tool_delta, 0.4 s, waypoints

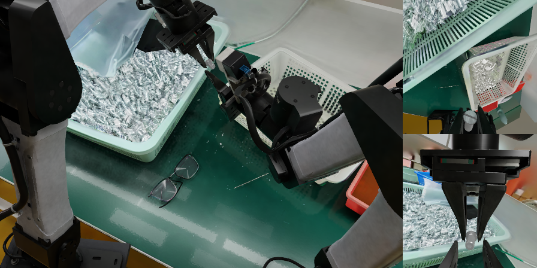R 26 421 448, -63 -7 77, 74 -35 58, 27. L 6 417 472, 43 90 -1, 74 -35 58, 14. Camera 611, 0 82 58, 100 0 0

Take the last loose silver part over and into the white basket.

R499500500500500499490 L500500500500500500495
